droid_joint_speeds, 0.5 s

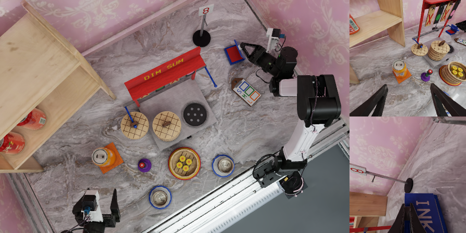R joints -29 119 44 56 -43 51, 453 -426 76, 94 26 -24, -9 -48 -87, 10. L joints 15 42 44 -43 39 28, 239 260 240, 73 -46 -51, -53 -85 0, 76. Camera 186 39 1144, 15 -9 -98, -51 -86 0

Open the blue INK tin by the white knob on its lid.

[0.00, -0.01, -0.01, -0.01, 0.03, 0.01, 0.74, 0.00, 0.00, 0.00, 0.00, 0.00, 0.00, 0.18]
